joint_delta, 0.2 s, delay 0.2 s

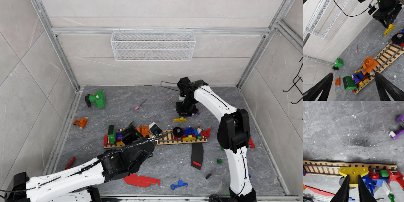R joints 23 129 116 -72 -6 20, 421 -110 106, 5 13 -99, 4 -99 -13, 17. L joints -63 60 44 -20 -52 15, 248 109 248, 92 -9 -37, -33 -67 -66, 88. Camera -120 65 888, 64 -1 -77, 0 -100 1

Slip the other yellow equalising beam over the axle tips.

R493500436534559472486 L500500500500500500501
